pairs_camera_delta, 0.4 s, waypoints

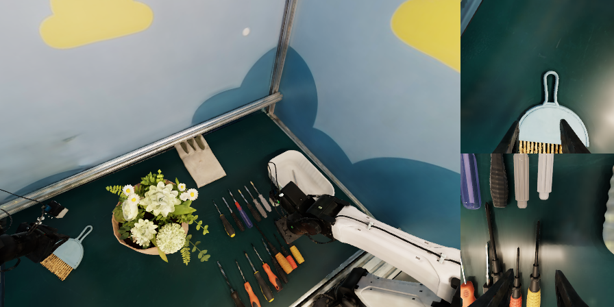R 180 241 691, -11 43 90, 87 -39 29, 46. L -525 250 653, 9 15 98, 89 43 -15, 41. Camera 762, 1 -58 -82

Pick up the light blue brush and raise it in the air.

R: position x=+6 y=-27 z=-49 rotation rx=-0.8 ry=+0.9 rz=-0.6 grip=+1 | L: position x=+12 y=+10 z=+5 rotation rx=-2.2 ry=+2.6 rz=-0.5 grip=-1
